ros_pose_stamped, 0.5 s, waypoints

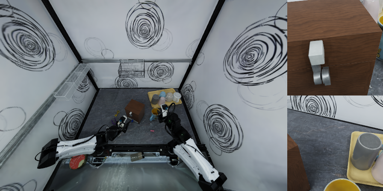R 241 -197 261, 88 35 -31, 37 -93 0, 30. L 198 72 175, 80 -53 -27, -57 -82 -7, 39. Camera -121 -57 892, 64 -1 -77, -1 -100 1
right_pose: {position: {x: 0.2411, y: -0.1970, z: 0.2615}, orientation: {x: -0.795, y: -0.153, z: -0.577, w: 0.112}}
right_gripper: {position: 0.0299}
left_pose: {position: {x: 0.1984, y: 0.0719, z: 0.1748}, orientation: {x: 0.754, y: -0.258, z: 0.584, w: 0.154}}
left_gripper: {position: 0.0391}

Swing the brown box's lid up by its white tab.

right_gripper: {position: 0.0303}
left_pose: {position: {x: 0.2060, y: 0.0800, z: 0.1973}, orientation: {x: 0.744, y: -0.192, z: 0.619, w: 0.160}}
